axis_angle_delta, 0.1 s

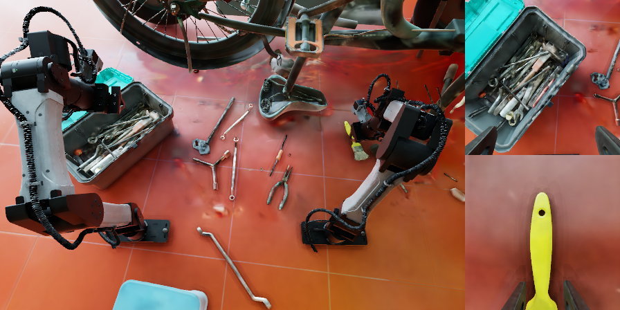R 355 -451 21, 24 6 -97, 19 -98 -1, 35. L 273 352 314, 46 -2 -89, -3 -100 1, 94. Camera -154 -4 860, 45 2 -89, 2 -100 -1

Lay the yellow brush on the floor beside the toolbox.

right position: 0.0 0.3 -0.6; rotation: -0.77 -0.18 -0.61 0.7; gripper: 0.0
left position: 0.0 0.0 0.0
